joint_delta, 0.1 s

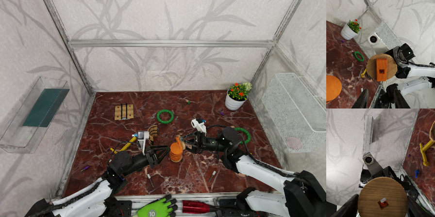R joints 29 70 28 43 -55 82, 210 -23 246, 8 100 1, 17 0 -99, 66. L joints -43 50 13 41 22 -52, 184 45 241, 42 -91 7, -60 -21 77, 37. Camera -124 66 885, 63 -1 -78, -1 -100 1

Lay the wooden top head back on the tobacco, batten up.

R499494500495502493493 L500500505495503499499
